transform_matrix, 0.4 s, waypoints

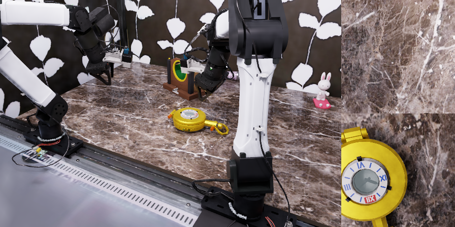R 320 -61 113, 19 32 -93, 98 -15 14, 36. L 231 257 142, 39 -7 -92, -86 -38 -34, 35. Camera -500 -400 527, 76 44 -48, 49 -87 -1
right matrix: 0.093 0.978 0.187 0.320 0.936 -0.150 0.318 -0.061 0.339 0.145 -0.929 0.113; gripper: 0.036
left matrix: 0.323 -0.861 0.393 0.231 -0.924 -0.377 -0.067 0.257 0.206 -0.341 -0.917 0.142; gripper: 0.035

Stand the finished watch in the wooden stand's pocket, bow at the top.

right matrix: 0.001 0.998 0.063 0.305 0.989 -0.011 0.145 -0.081 0.145 0.062 -0.987 0.090
left matrix: 0.398 -0.864 0.309 0.210 -0.893 -0.442 -0.085 0.264 0.210 -0.242 -0.947 0.159; gripper: 0.036
